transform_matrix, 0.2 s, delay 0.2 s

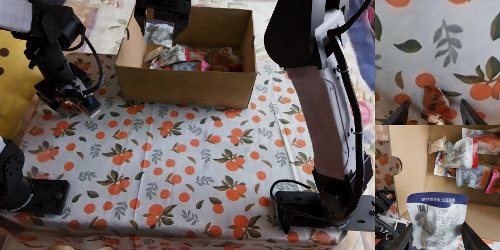R 308 41 181, 11 20 -97, 5 -98 -19, 59. L 234 257 14, 1 0 -100, -81 59 -1, 62. Camera -198 -43 557, 58 3 -81, 5 -100 0
right matrix: 0.993 0.046 0.109 0.308 0.024 -0.980 0.197 0.041 0.116 -0.193 -0.974 0.181; gripper: 0.059
left matrix: -0.589 -0.808 0.009 0.234 -0.808 0.589 -0.003 0.257 -0.003 -0.009 -1.000 0.014; gripper: 0.062

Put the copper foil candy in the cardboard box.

right matrix: 0.995 -0.021 0.095 0.328 -0.032 -0.993 0.117 0.049 0.091 -0.120 -0.989 0.123; gripper: 0.055
left matrix: -0.589 -0.808 -0.019 0.231 -0.808 0.589 0.005 0.257 0.007 0.018 -1.000 0.006; gripper: 0.055
